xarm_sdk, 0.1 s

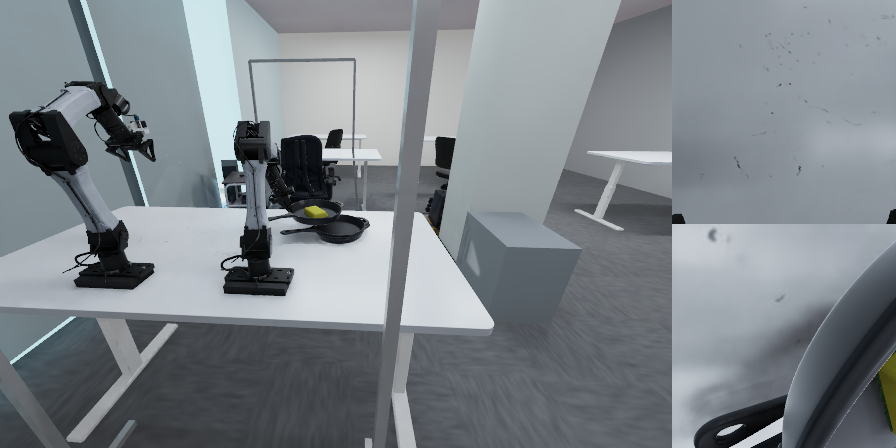R 345 -251 106, -1 -38 -92, 18 -91 38, 4. L 275 279 328, 49 0 -87, 0 -100 0, 95. Camera -650 -505 487, 92 6 -40, 7 -100 0
right.set_servo_cartesian([345.2, -251.2, 105.7, 157.8, 4.5, 9.3])
right.set_gripper_position(32)
left.set_servo_cartesian([275.1, 278.6, 328.0, 179.9, -29.5, 0.2])
left.set_gripper_position(849)

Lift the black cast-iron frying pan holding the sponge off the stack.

right.set_servo_cartesian([345.1, -220.8, 118.5, 154.5, 0.4, 17.3])
right.set_gripper_position(0)
left.set_gripper_position(850)
